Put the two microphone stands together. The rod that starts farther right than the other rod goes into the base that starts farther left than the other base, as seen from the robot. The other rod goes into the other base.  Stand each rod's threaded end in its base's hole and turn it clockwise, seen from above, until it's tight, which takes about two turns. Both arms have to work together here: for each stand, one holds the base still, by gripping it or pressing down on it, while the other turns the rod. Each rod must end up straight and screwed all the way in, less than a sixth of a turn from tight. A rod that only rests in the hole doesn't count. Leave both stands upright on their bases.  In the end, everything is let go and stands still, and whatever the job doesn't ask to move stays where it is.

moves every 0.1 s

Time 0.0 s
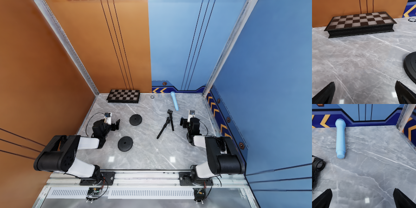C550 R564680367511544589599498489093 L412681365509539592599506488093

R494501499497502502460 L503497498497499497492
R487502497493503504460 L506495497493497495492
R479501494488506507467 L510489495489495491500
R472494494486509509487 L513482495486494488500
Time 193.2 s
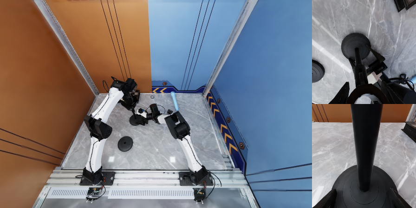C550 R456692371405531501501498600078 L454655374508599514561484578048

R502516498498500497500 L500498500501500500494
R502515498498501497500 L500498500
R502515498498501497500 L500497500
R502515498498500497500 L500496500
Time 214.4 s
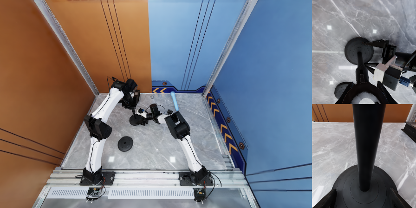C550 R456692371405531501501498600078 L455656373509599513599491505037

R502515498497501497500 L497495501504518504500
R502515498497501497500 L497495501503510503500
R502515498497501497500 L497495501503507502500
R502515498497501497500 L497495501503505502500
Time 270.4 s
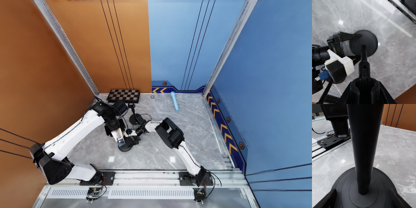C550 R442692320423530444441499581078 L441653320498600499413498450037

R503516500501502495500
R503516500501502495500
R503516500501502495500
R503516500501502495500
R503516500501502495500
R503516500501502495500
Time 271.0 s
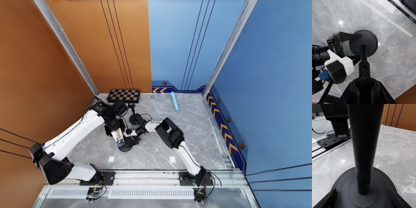C550 R442692320423530444441499581078 L441653320498600499413498451037

R503516500501502495500 L501500499500499499524
R503516500501502495500 L501500499500499499524
R503516500501502495500 L501500500500499499514
R503516500501502495500
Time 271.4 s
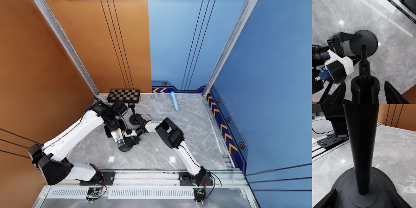C550 R442692320423530444441499581078 L441653320498600499413498450060

R503516500501502495500
R503516500501502495500
R503516500501502495500 L501501500500492500525
R503516500501502495500 L501501500500484501525
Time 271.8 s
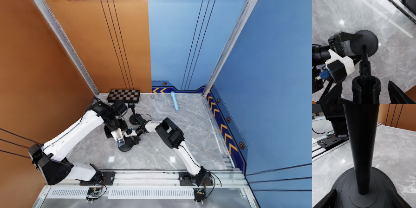C550 R442692320423530444441499581078 L441653320499600499415499447078

R503516500501502495500 L500501500500462501514
R503516500501502495500 L500501500500443501500
R503516500501502495500 L500500500500428501500
R503516500501502495500 L500501500500420501500
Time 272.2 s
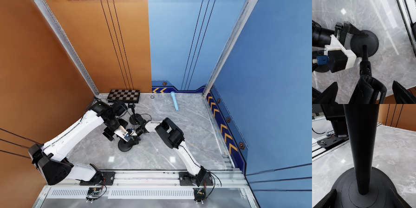C550 R442692320423530444441499581078 L442653320499600499452499413085

R503516500501502495500 L500501501500417501500
R503516500501502495500 L500501501500415501500
R503516500501502495500 L500501501500414501500
R503516500501502495500 L500501501500413501500
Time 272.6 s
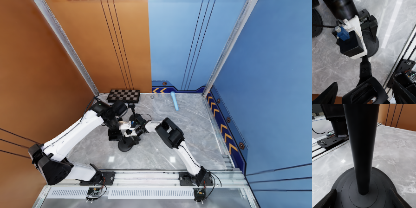C550 R442692320423530444441499581078 L442653320500600499529499404085

R503516500501502495500 L500501501500413501500
R503516500501502495500 L499501501500413501500
R503516500501502495500 L499501502500413501500
R503516500501502495500 L499501502500413501500
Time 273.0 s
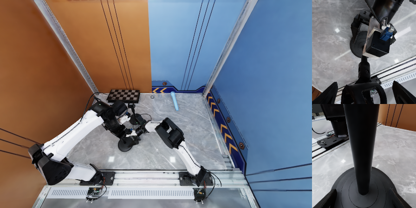C550 R442692320423530444441499581078 L442653321501600499590499457085

R503516500501502495500 L498501502500413502500
R503516500501502495500 L498501502500413502500
R503516500501502495500 L498501503500430502482
R503516500501502495500 L498501503501448501482
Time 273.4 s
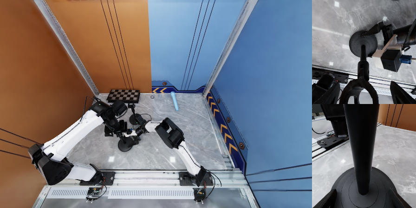C550 R442692320423530444441499581078 L442653321502600499595499530073

R503516500501502495500 L497501503501469502489
R503516500501502495500 L497501503501483502500
R503516500501502495500 L497501503502491502500
R503516500501502495500 L497501503502495502500
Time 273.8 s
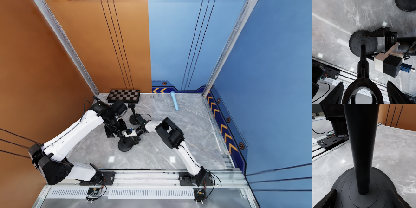C550 R442692320423530444441499581078 L442653321502600499588499548067

R503516500501502495500 L497500503502498502500
R503516500501502495500 L497499503
R503516500501502495500 L498499503
R503516500501502495500 L498499503
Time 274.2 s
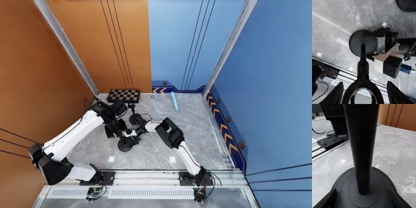C550 R442692320423530444441499581078 L442653321502600499587499550067

R503516500501502495500 L498499502
R503516500501502495500 L498499502
R503516500501502495500 L499499501
R503516500501502495500
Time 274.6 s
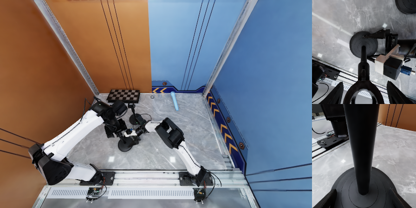C550 R442692320423530444441499581078 L442653321501600500587500550067

R503516500501502495500
R503516500501502495500
R503516500501502495500
R503516500501502495500 L500500499
R503516500501502495500 L500500498
R503516500501502495500 L500500498499500500470
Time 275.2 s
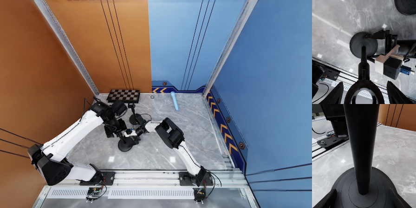C550 R442692320423530444441499581078 L441653321501600501587499550060

R503516500501502495500 L500501498499500500470
R503516500501502495500 L500501498498500500484
R503516500501502495500 L500501498
R503516500501502495500 L500501498
R503516500501502495500 L500501498
R503516500501502495500 L501501498498506500500
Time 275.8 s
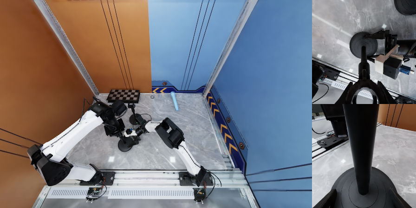C550 R442692320423530444441499581078 L441653321501600501587499550038

R503516500501502495500 L501501498499511500500
R503516500501502495500 L501501498499532501500
R503516500501502495500 L500501498499550501500
R503516500501502495500 L500501499499564501500
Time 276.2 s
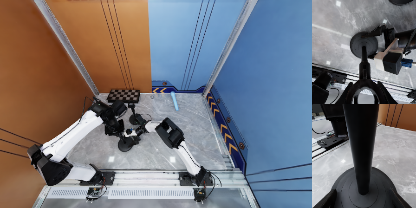C550 R442692320423530444441499581078 L441653321501600500595499531038

R503516500501502495500 L500501499499572501500
R503516500501502495500 L500501499499576501500
R504516500501502495500 L500501499499578500500
R503516500501502495500 L501501499499578500500
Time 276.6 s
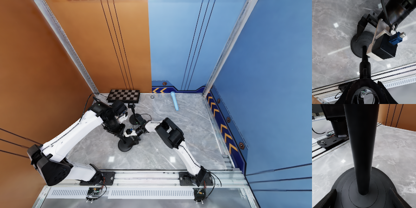C550 R442692320423530444441499581078 L442653321501600500590499457038

R503516500501502495500 L501501500499579500500
R503516500501502495500 L501501500499558500500
R503516500501502495500 L501501500499537500500
R503516500501502495500 L501501501500519500500
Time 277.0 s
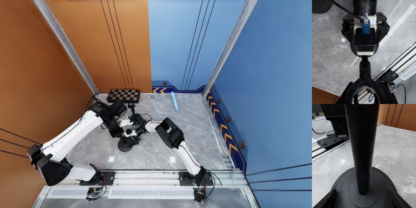C550 R442692320423530444441499581078 L441653320500600499556499417038

R503516500501502495500 L501501501500510500500
R503516500501502495500 L501501501500506500500
R503516500501502495500 L501501501500504500500
R503516500501502495500 L501501501
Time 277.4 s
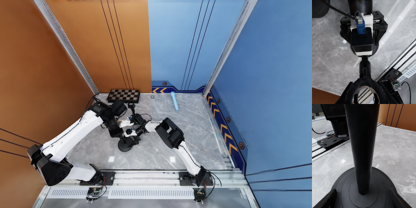C550 R442692320423530444441499581078 L441653320500600499551499414038

R503516500501502495500 L501501501
R503516500501502495500 L502501501
R503516500501502495500
R503516500501502495500
R503516500501502495500
R503516500501502495500
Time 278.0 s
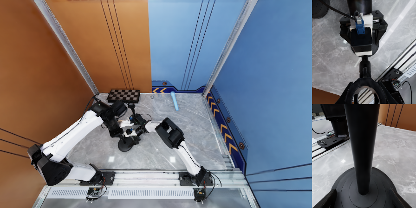C550 R442692320423530444441499581078 L441653320500600499550499413038

R503516500501502495500
R503516500501502495500
R503516500501502495500
R503516500501502495500
R503516500501502495500 L500500500500517500500
R503516500501502495500 L500500500500535500500
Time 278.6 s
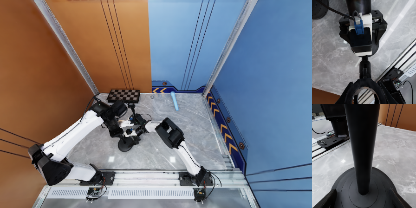C550 R442692320423530444441499581078 L441653320499600499545499411038

R503516500501502495500 L500500500500551500500
R503516500501502495500 L500500500500560500500
R503516500501502495500 L500500500500564500500
R503516500501502495500 L500500499499566500500
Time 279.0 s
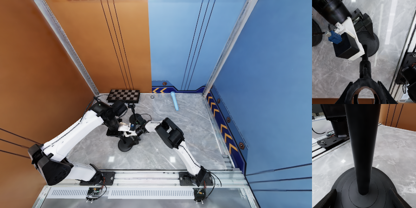C550 R442692320423530444441499581078 L441653320499600500494499400038

R503516500501502495500 L500500499499567500500
R503516500501502495500 L500500499499568500500
R503516500501502495500 L500500499499568500500
R503516500501502495500 L500500499499568500500
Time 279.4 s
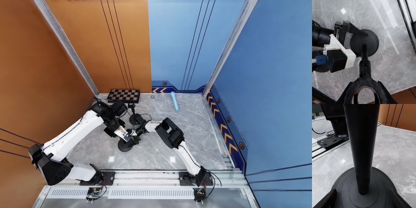C550 R442692320423530444441499581078 L441653320499600500437499423038

R503516500501502495500 L500500499499550499500
R503516500501502495500 L500500499499532499500
R503516500501502495500 L500500498499517499500
R503516500501502495500 L500500498499509500500
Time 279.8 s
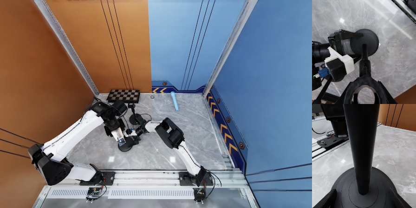C550 R442692320423530444441499581078 L441653320499600500415499447038

R503516500501502495500 L500500498499505500500
R503516500501502495500 L499500498
R503516500501502495500 L499500498
R503516500501502495500 L499500498
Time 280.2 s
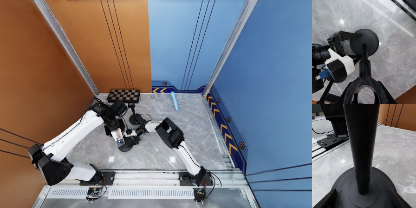C550 R442692320423530444441499581078 L441653320499600500413499450038

R503516500501502495500 L500500497
R503516500501502495500 L500500497
R503516500501502495500 L500500498
R503516500501502495500 L499500498
R503516500501502495500 L499500498
R503516500501502495500 L500500498499499500523
R503516500501502495500 L500500498499499499523
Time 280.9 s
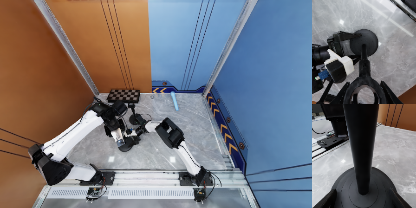C550 R442692320423530444441499581078 L441653320499600500413499451047

R503516500501502495500 L500500499499499499513
R503516500501502495500
R503516500501502495500
R503516500501502495500
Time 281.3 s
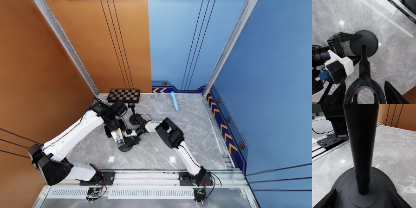C550 R442692320423530444441499581078 L441653320499600499413499450060

R503516500501502495500 L500500500500492500525
R503516500501502495500 L500500500500484500525
R503516500501502495500 L500500500500462500514
R503516500501502495500 L500500500500443500500
